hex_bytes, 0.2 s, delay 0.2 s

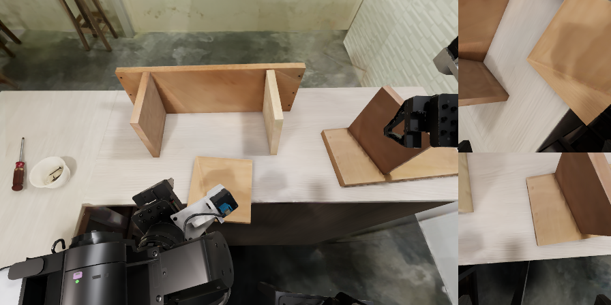R 302 288 194, 2 90 43, 100 1 -6, 88. L -92 405 111, 4 69 73, 49 62 -61, 95. Camera 578, -1 88 48, 100 1 0

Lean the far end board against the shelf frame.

86A8FB89D8677F674827884994887685C88299E0F5
